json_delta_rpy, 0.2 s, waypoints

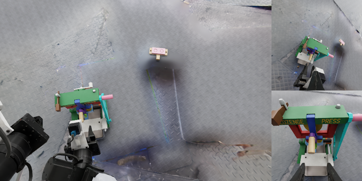R 318 81 212, 86 -8 -51, -11 -99 -4, 40. L 323 138 427, 66 -16 -73, 22 -89 39, 0. Camera 165 -64 875, 34 -10 -93, -29 -96 0

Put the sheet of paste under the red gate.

{"right": {"position": {"x": 5.8, "y": -51.3, "z": -11.1}, "rotation": {"roll": -2.5, "pitch": -1.0, "yaw": -5.4}}, "left": {"position": {"x": 0.7, "y": 0.1, "z": 1.2}, "rotation": {"roll": -0.4, "pitch": 0.2, "yaw": -0.1}}}
